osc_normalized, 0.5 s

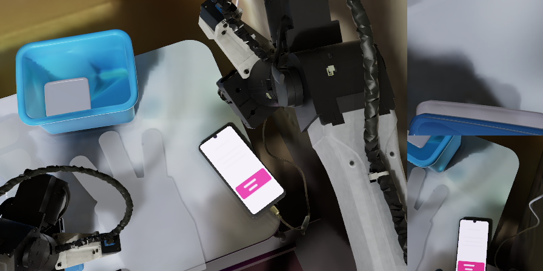R 306 -201 263, 47 22 -86, 44 -90 1, 45. L 200 119 17, 8 -1 -100, -99 9 -8, 62. Camera 22 -67 878, 34 -11 -93, -27 -96 1

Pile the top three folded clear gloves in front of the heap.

[0.000, 0.000, 0.000, 0.000, 0.000, 0.000, 0.04, 0.004, 0.001, 0.000, 0.013, -0.004, 0.000, -0.77]
